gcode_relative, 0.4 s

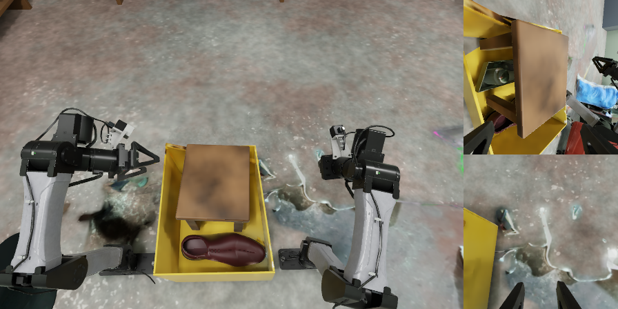R 245 -350 299, 56 5 -83, 9 -100 0, 33. L 221 179 369, 20 -77 -60, -8 -62 78, 90. Camera -84 -45 945, 50 -1 -87, -3 -100 0

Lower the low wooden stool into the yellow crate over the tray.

T1 G91 G1 X0.0 Y0.0 Z0.0 A0.0 B0.0 C0.0 S33.2
T2 G91 G1 X-0.2 Y-0.3 Z-0.3 A0.0 B-0.3 C0.0 S89.3
